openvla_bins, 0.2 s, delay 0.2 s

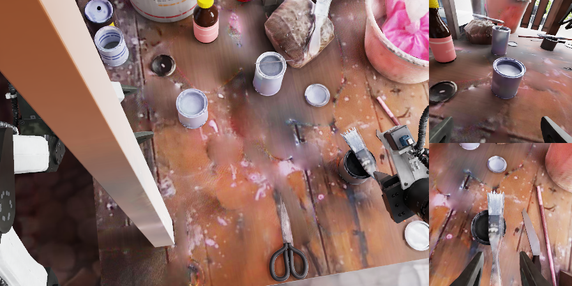R 296 47 884, -22 -34 91, 89 -45 4, 40. L -140 -56 966, 91 -23 34, 35 87 -35, 94. Camera 956, 0 -31 -95

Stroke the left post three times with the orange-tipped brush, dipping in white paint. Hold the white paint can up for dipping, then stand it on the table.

128 128 128 128 128 128 109 132 129 130 131 132 132 255
